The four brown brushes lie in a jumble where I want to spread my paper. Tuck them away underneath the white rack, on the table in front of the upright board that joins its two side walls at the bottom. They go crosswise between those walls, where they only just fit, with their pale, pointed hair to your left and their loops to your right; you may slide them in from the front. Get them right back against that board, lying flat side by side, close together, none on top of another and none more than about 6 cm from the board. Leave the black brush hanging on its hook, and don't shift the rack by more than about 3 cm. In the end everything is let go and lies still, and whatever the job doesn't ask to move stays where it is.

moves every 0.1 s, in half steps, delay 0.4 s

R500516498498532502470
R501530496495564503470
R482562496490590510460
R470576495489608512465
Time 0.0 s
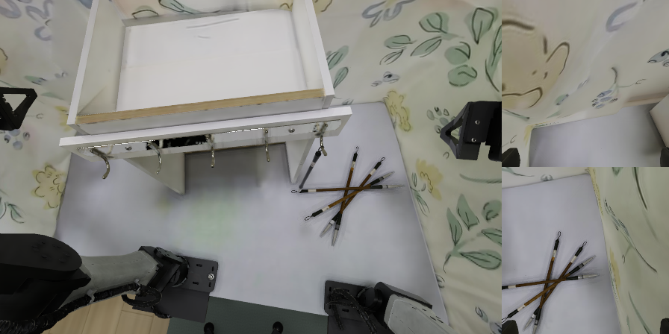C571 R578582288507589545599498487094 L385580316511555583599500486094

R456592494488618518466
R451602497487624522483
R444608504487626524493
R437608506488626526500
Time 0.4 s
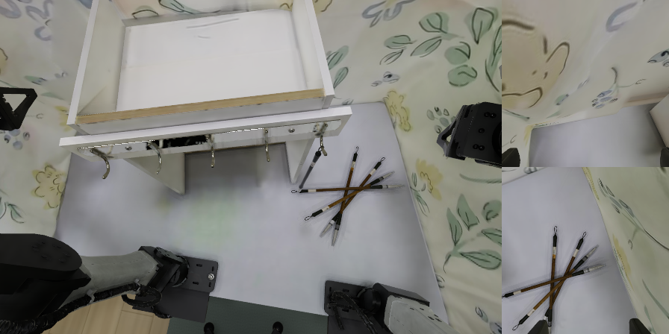C571 R574589287514593536594500465045 L385580316511555583599500486094

R428604509494622525500
R422604509498620526500
R423606507499602524500
R425610506500586520500
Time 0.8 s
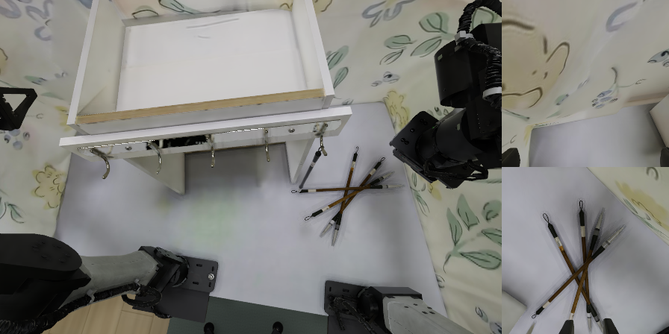C571 R563606287517597516564502423019 L385580316511555583599500487094

R451594491493556511500
R474578480491530504500
R491546484491516502500
R497524487494508501500
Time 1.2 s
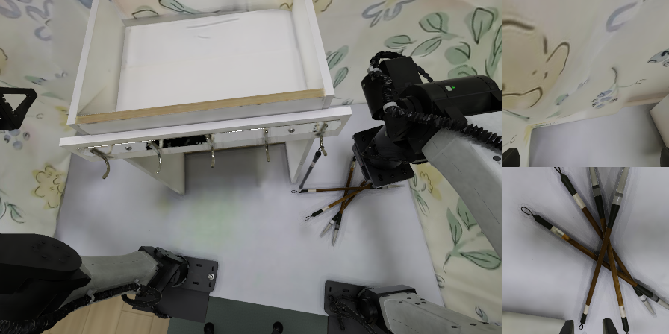C571 R552623288511599506519504402019 L385580316511555583599500487094

R496510491494506501500
R497510487494504501500
R497508485492504500500
R498508483492504500500
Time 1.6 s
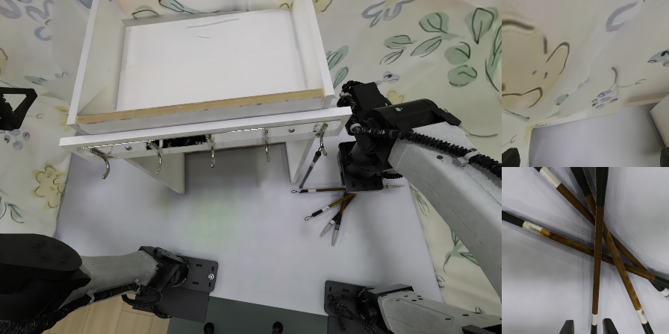C571 R547634287509600502503502400019 L385580316511555583599500487094

R500508484490502498500
R500508484492502498500
R501504486492500498500
R503502486494500499500
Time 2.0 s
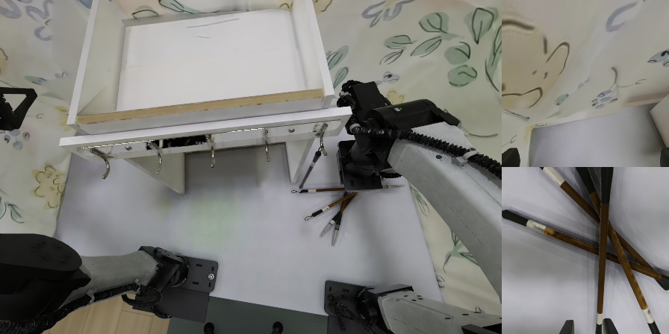C571 R547634288508600503502503400019 L385580316511555583599500487094

R502500490
R502500490
R502500492
R501498494
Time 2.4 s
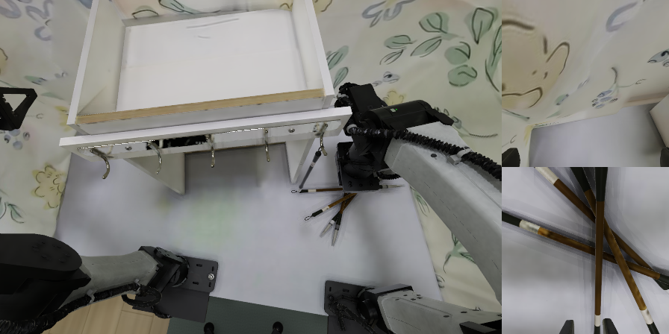C571 R547635287508600501501501400019 L385580316511555583599500487094

hold
hold
hold
hold
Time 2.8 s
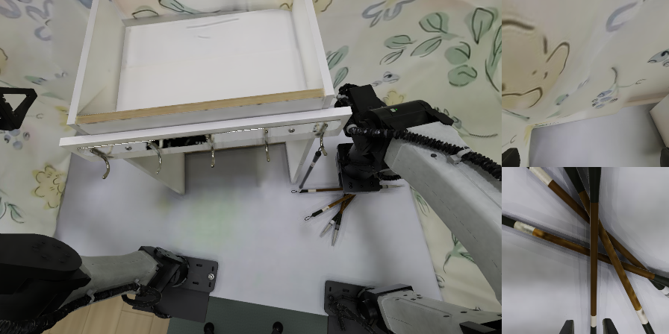C571 R547635286509600500501500400019 L385580316511555583599500487094

hold
R493526513507500504500
R487552522513500507500
R487576520512500509500
R486582526514500509500
R490570526513500507500
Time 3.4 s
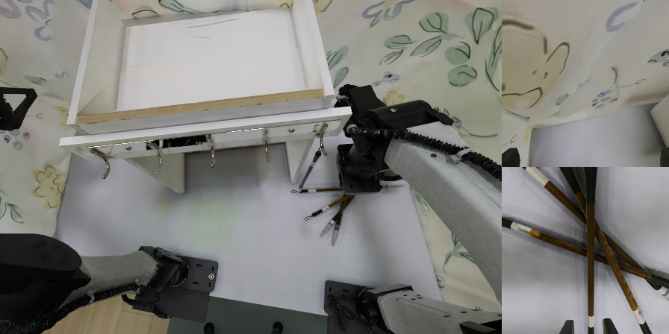C571 R547635285509600499501499400019 L385580316511555583599500487094

R492558525511500505500
R494536525512500503500
R495526521510500502500
R496524518508500502500
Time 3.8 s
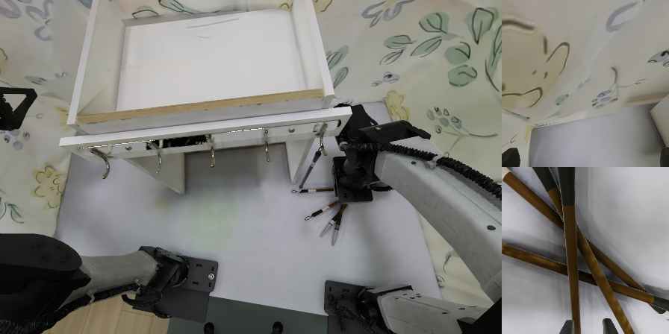C571 R547646282507600496501496400019 L385580316511555583599500487094

R496524518508500502500
R496524518508500502500
R496524518508500502500
R496522518508500502500
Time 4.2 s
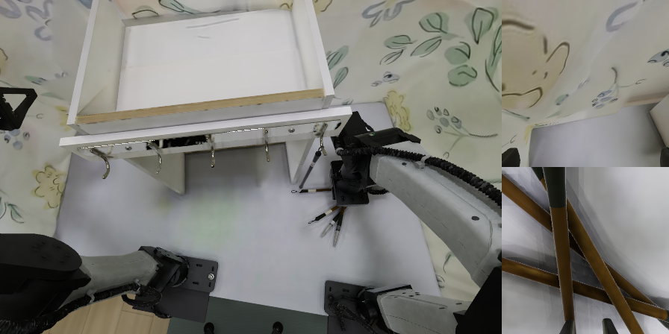C571 R547650282507600495501495400019 L385580316511555583599500487094

R496522518508500502500
R496520518508500502500
R496520518508500502500
R496520518508500502481
R498520518508500502481
R498520510503500503494
R497520503
R497520503
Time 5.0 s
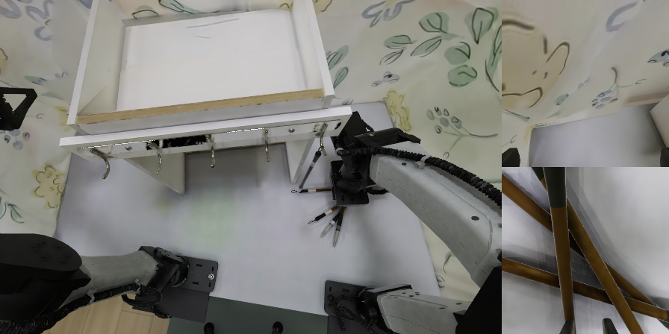C571 R546650282507600497501497400012 L385580316511555583599500487094

R497520503
R497498467496502501500
R497476430490504500500
R491448428496502501500
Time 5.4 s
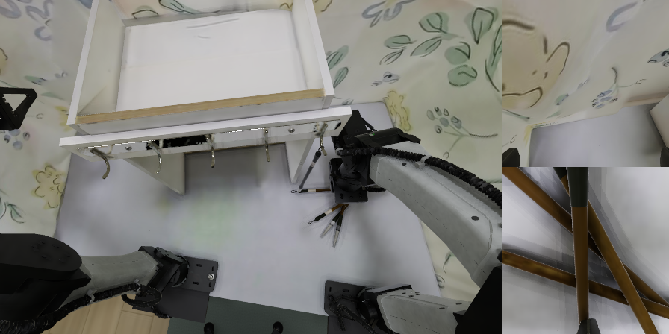C571 R546650284507600499501499400000 L385580316511555583599500487094

R489418446503500503500
R492430480510502502500
R495456493506502501500
R497476503
R498482510506502501500
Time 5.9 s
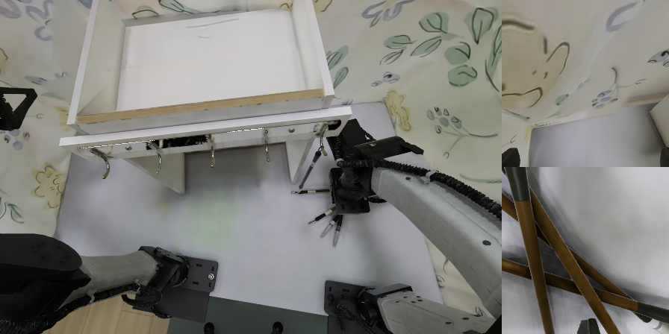C571 R545647276507600496501496400000 L385580316511555583599500487094

R497482514508502502500
R497482516508502502500
R497484516508502502500
R497486512506500501500
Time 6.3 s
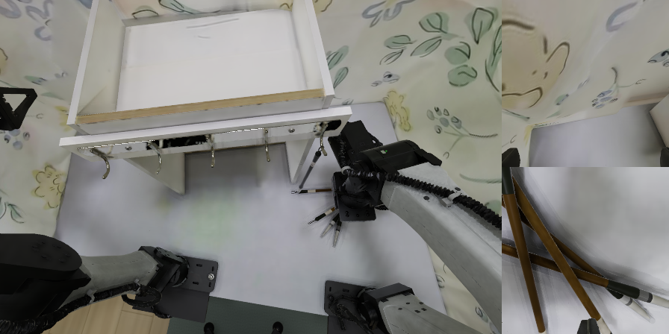C571 R545642273507600496501496400000 L385580316511555583599500487094

R499492506
R500494502
hold
hold
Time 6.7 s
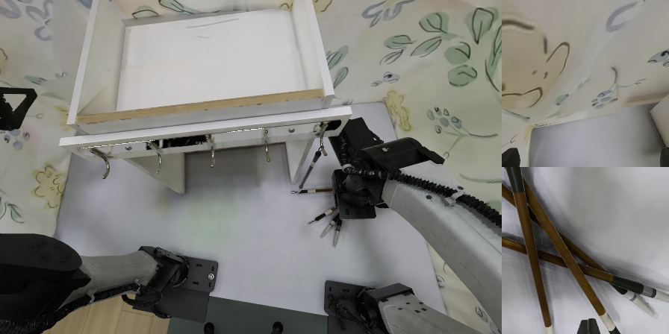C571 R545641274507600498501498400000 L385580316511555583599500487094

hold
hold
R500502510502498500514
R502506519502498500507
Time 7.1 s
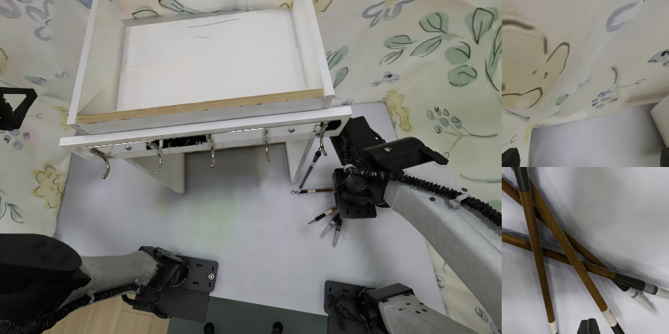C571 R545640274506600499501499400000 L385580316511555583599500487094

R503508531502496498510
R506512544
R506518557502496498513
R508520567504496499509
R508546563508498500508
R506572557511498498500
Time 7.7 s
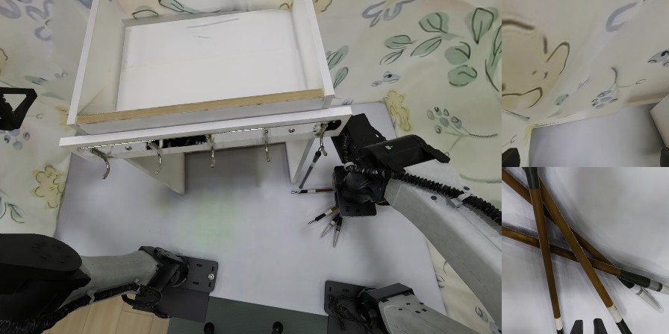C571 R544639276506600500501500400010 L385580316511555583599500487094

R509582535505498497500
R511582513498498498500
R514564501
R515548497497498497500
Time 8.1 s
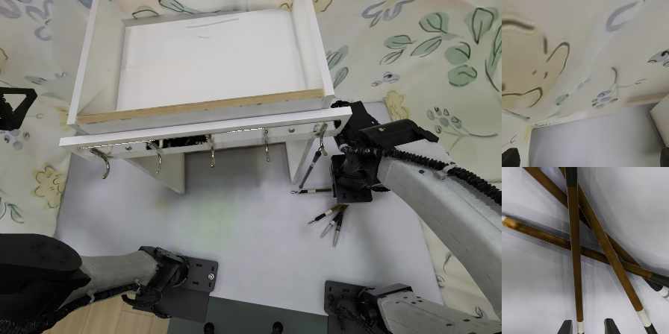C571 R544641283506600501501501400022 L385580316511555583599500487094

R515536499
R512532501
R512530501
R513530499
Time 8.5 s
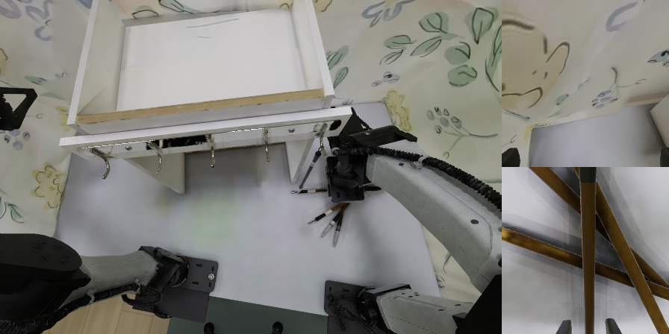C571 R544649285506600500501500400023 L385580316511555583599500487094

R513528499
R513528499
R513522499
R508512500
R505504503502498498477
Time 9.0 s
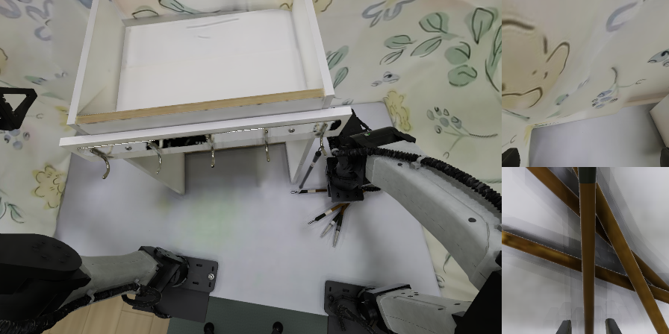C571 R544649285506600500502500400023 L385580316511555583599500487094

R504502501502498498477
R504502501500500498491
R504502499500500498494
R504502499500500498494
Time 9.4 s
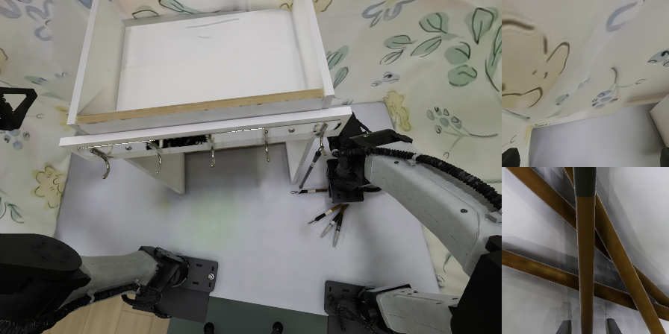C571 R545652284506600499502499400016 L385580316511555583599500487094

R504502499500500498494
R502480462495502497494
R502458425489504493494
R497430423495502497494
R489404440500500500494
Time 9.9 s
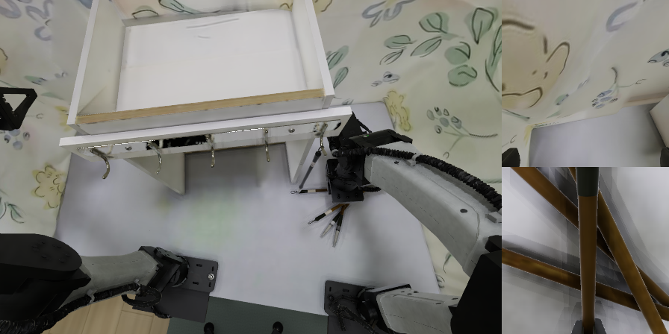C571 R545652285506600499502499400006 L385580316511555583599500487094

R488422462
R490450473
R491470484
R490474490
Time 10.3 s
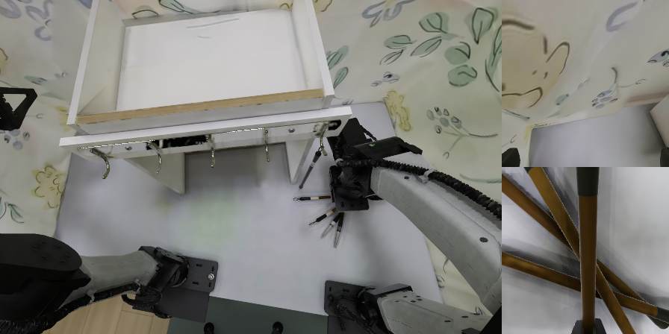C571 R546648279508600500503499400006 L385580316511555583599500487094

R491474494
R491474496
R491478496
R495486493
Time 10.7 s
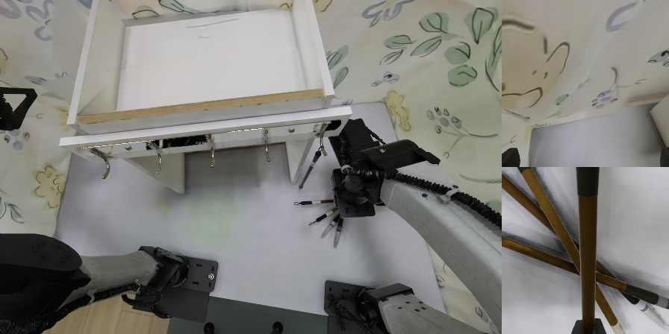C571 R545643276508600500504499400006 L385580316511555583599500487094

R497492493
R498494498
R498498502
R497500503
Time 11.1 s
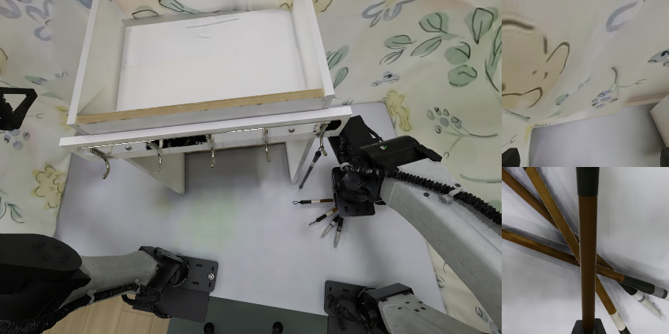C571 R545640275508600499503499400006 L385580316511555583599500487094

R498500502
hold
hold
hold
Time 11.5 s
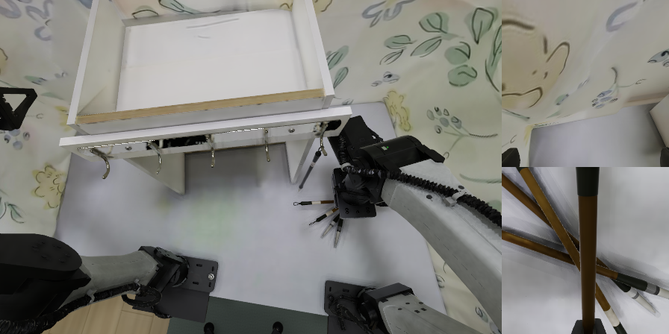C571 R545640275508600499502498400006 L385580316511555583599500487094

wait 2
R502502498498474508494
R507504495495446513494
R521506488493420515494
R535508481489404514494
R541510472484394509494
R542512466481386504494
R539510462478384497494
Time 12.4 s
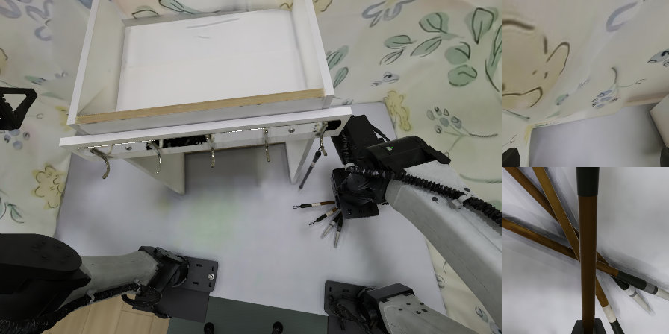C571 R545639275504600499514498401006 L385580316511555583599500487094

R539508464479384493494
R540506468482384490494
R545504471485386486494
R548502470485386484494
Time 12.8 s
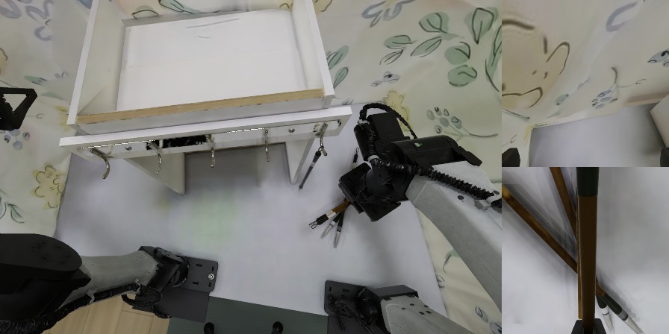C571 R550638274501600497557497418006 L385580316511555583599500487094

R549502464485388482494
R546504451484390482494
R544504440482392480494
R536500420482396480494
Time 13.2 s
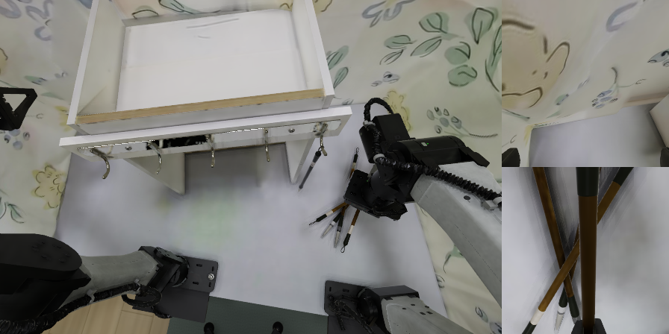C571 R554637272506600494591492459006 L385580316511555583599500487094

R529498406480398479494
R512498400484408478494
R501498404487416477494
R484502427495428474494
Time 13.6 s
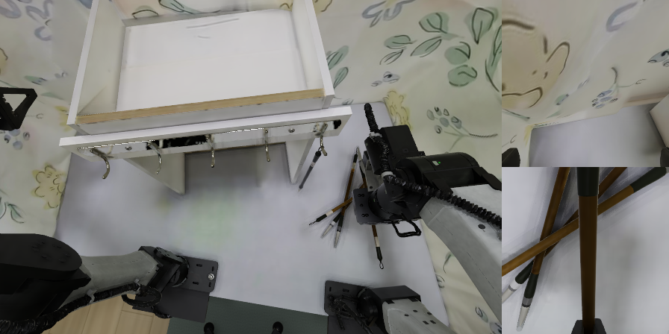C571 R558636267515599497599486508006 L385580316511555583599500487094

R472502449503440476494
R446506486512446476494
R425506514521450478494
R398508545531450480494
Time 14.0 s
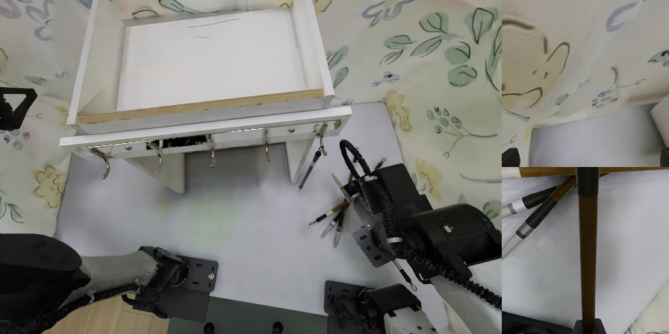C571 R557634254521597506583478551006 L385580316511555583599500487094

R373506572540452484494
R348498595551452493494
R331490606557450502494
R325484602559448509494
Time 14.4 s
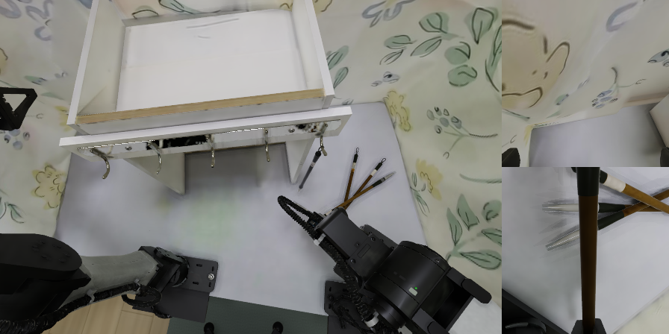C571 R545633249524595520554469578006 L385580316511555583599500487094

R325484596559446509494
R336486584556448508494
R348488575552450507494
R386492559539464507494
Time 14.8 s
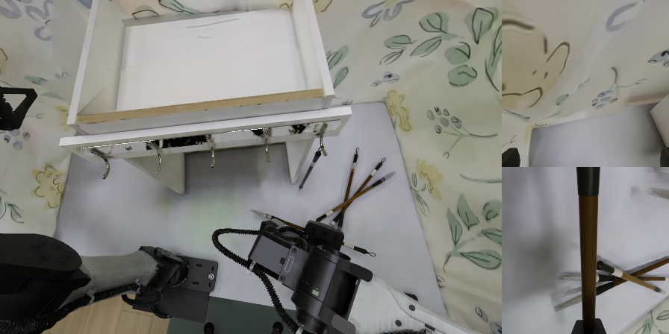C571 R525635258524588541527453584006 L385580316511555583599500487094

R417496543528474504494
R446494531520486502494
R462492524516492503494
R471492520515496505494
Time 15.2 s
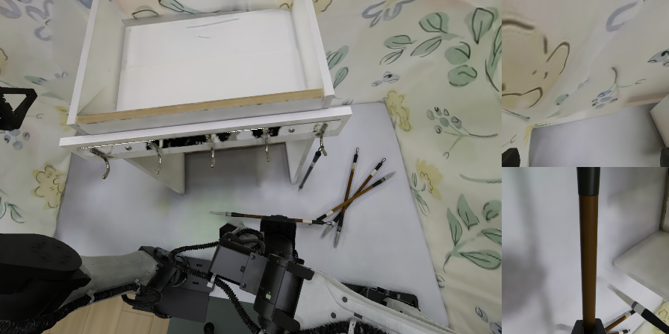C571 R504636266509578562506438578006 L385580316511555583599500487094

R475492519513498505494
R478494518513498505494
R478494518512498503494
R480496514509498504494
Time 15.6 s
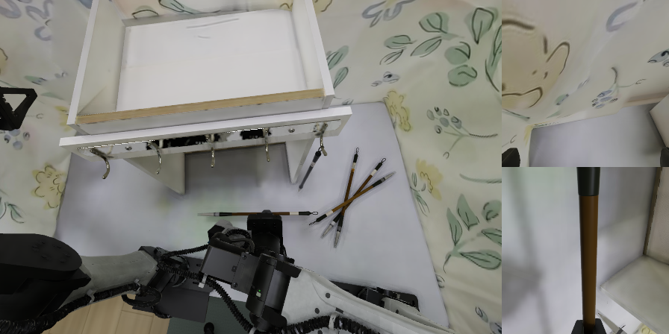C571 R499636268504575566500434575006 L385580316511555583599500487094

R485496511507500504494
R488494506505500503494
R493498503
hold
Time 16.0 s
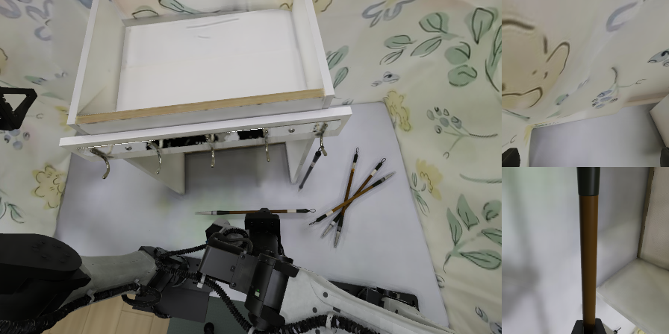C571 R497636270503573568499432573006 L385580316511555583599500487094

hold
hold
hold
R507506497495522497494
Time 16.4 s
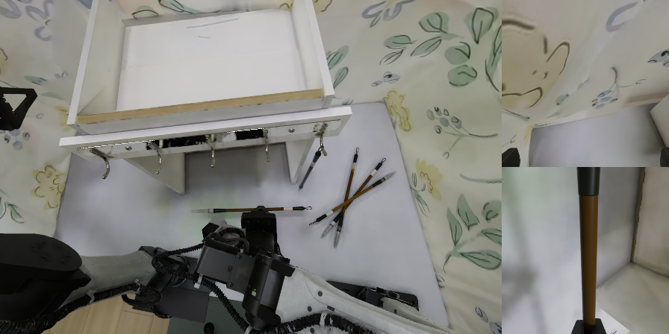C571 R496635271502571570500430571006 L385580316511555583599500487094

R509510496491544496494
R492516507489558493494
R484522515489564493494
R478526534492550492494
R477528550495538495494
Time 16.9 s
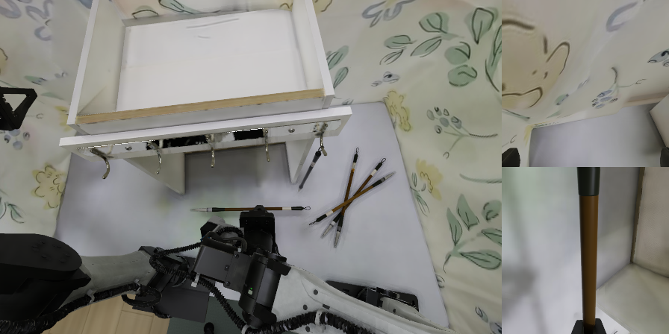C571 R494635271504571570503430571006 L385580316511555583599500487094

R483528576501518494494
R481530596505502495494
R480528608511480496494
R475526620516464500494
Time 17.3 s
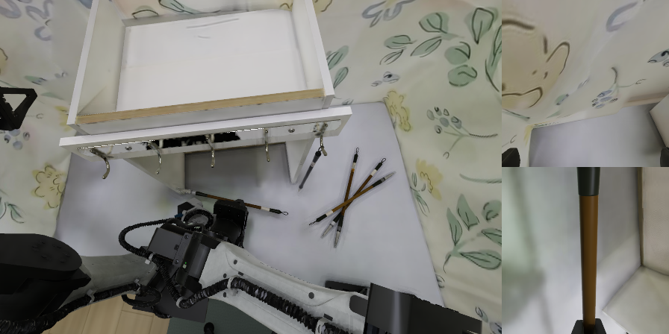C571 R482638276518573565521432571006 L385580316511555583599500487094

R479526614516454500494
R477528602516448502494
R482528588512446503494
R486530581507444504494
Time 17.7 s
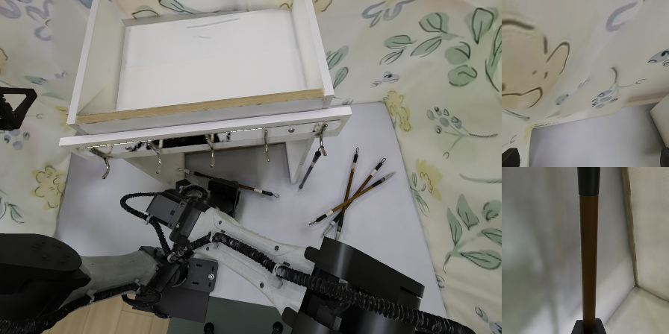C571 R480643290521572567521430569006 L385580316511555583599500487094

R491526568502452502494
R496524554500462502494
R500524537497474503494
R508534520494482501494
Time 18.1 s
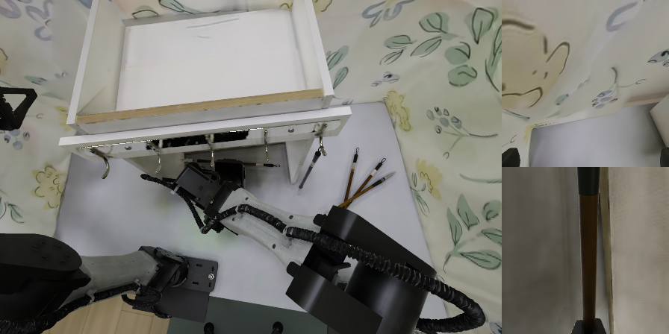C571 R480648306508567574505426567006 L385580316511555583599500487094

R511536507492488500494
R511534498492492500494
R508528493491494502494
R508528493491496502494
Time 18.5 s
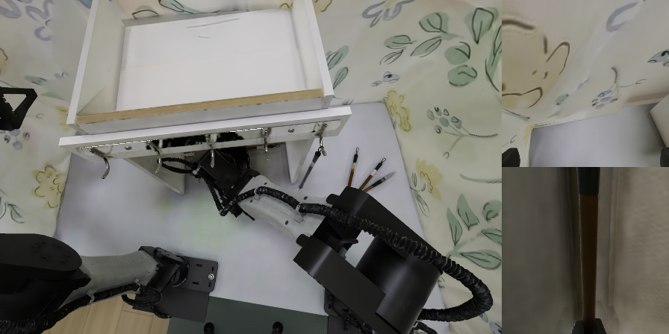C571 R480649315497565576495424565006 L385580316511555583599500487094

R508528492491496502494
R510526494493496503494
R510524494494498501494
R505516497
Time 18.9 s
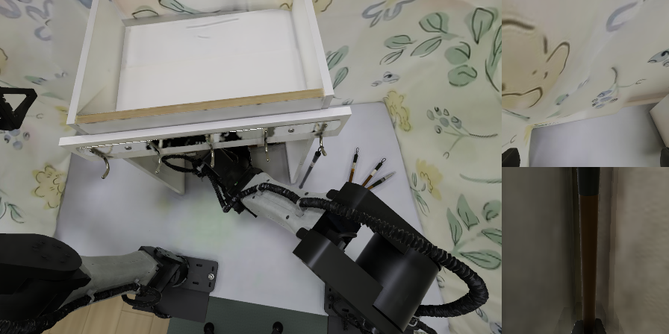C571 R481650316496566575493425565006 L385580316511555583599500487094

R498506500
hold
hold
hold
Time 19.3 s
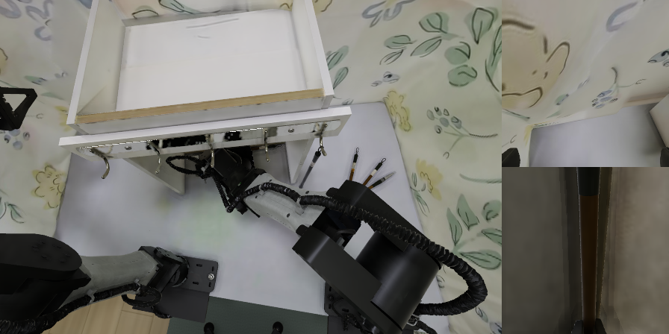C571 R482653316495568573492426567006 L385580316511555583599500487094

hold
R505500497498502498514
R510500494497504497510
R525490469492512498509
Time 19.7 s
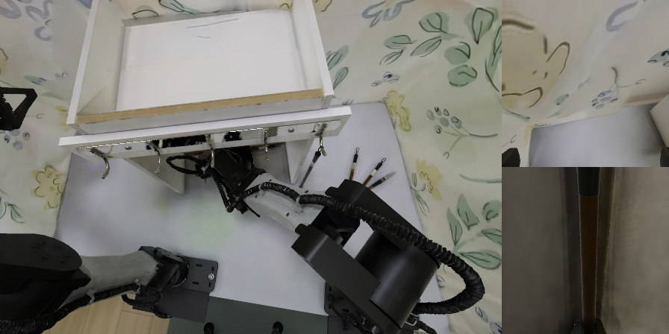C571 R481653316494568573493427568006 L385580316511555583599500487094

R540486439484518497500
R571474395475538501500
R597462360470554504500
R609452342471568512505
R617448342474578517505
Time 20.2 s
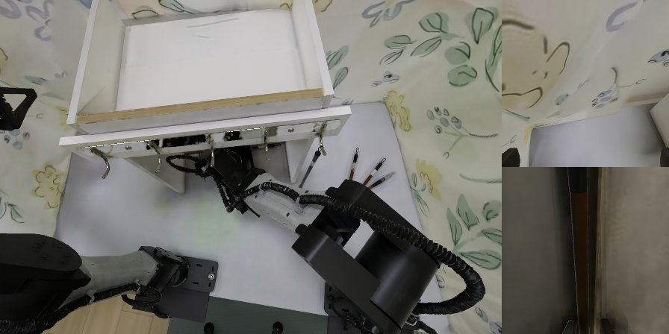C571 R482652316494567574496426567016 L385580316511555583599500487094

R627452346477584521500
R631458347479586522500
R636462348482588525500
R636462350484590525500
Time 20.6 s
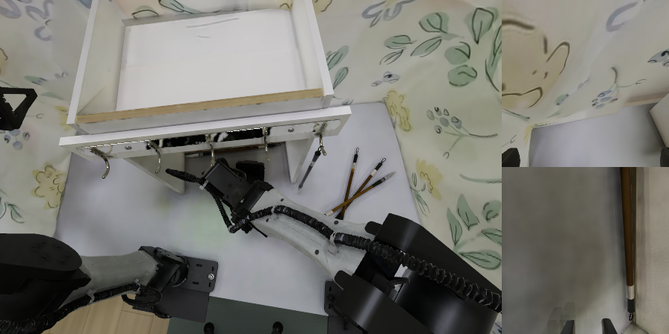C571 R491648298505577564515436576019 L385580316511555583599500487094

R638464359486592528500
R640466367486594528500
R643470384484596527500
R640472398482598527500
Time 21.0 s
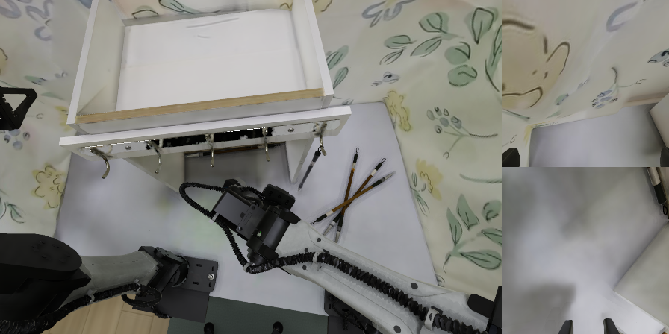C571 R506642278514584553552449568020 L385580316511555583599500487094

R630474431479598528500
R625478456477600528500
R613478488475602529500
R599480506473600531500
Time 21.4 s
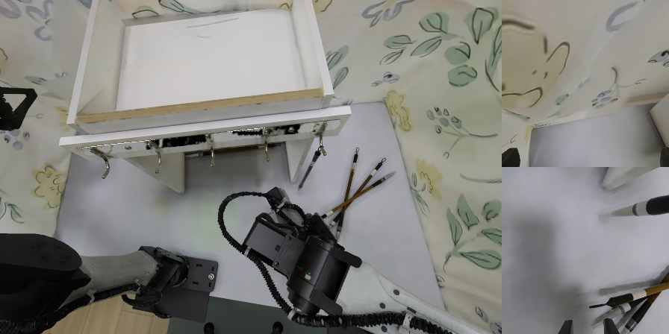C571 R522637261515590541585467541020 L385580316511555583599500487094

R582474527473602531500
R564462543476604534500
R547460558480602533500
R538462560483602531500
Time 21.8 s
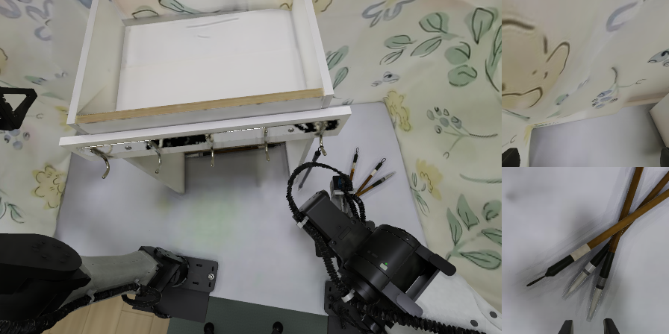C571 R540634260515596525599487490020 L385580316511555583599500487094

R526476551486584526500
R519490543487570520500
R511510513487544513500
R507524497488528508500
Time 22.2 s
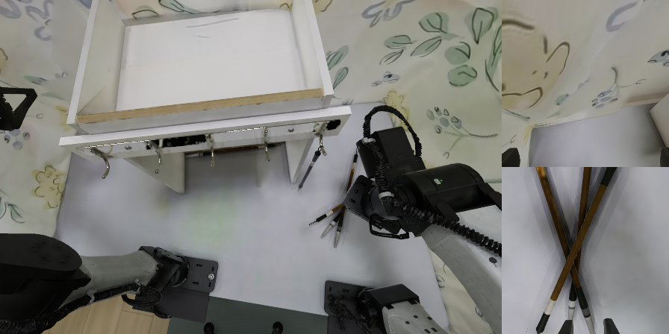C571 R553632272508599509578499437020 L385580316511555583599500487094

R503512488493514503500
R499504485494508501500
R500500482494506501500
R500498480494504501500
